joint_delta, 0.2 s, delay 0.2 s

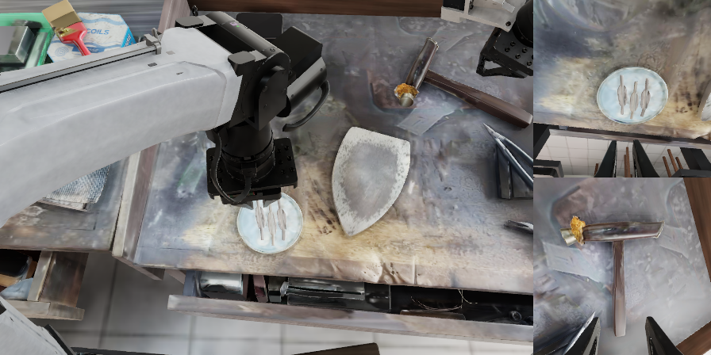R joints -6 119 102 -56 -6 -68, 469 -285 119, 30 7 -95, 85 -47 23, 43. L joints -38 106 78 -66 6 -49, 241 41 84, -12 -4 -99, 19 -98 2, 16. Camera 56 -3 570, 41 6 -91, 7 -100 -4

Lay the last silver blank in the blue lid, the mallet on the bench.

R500503500500500500499 L500500500500500500501
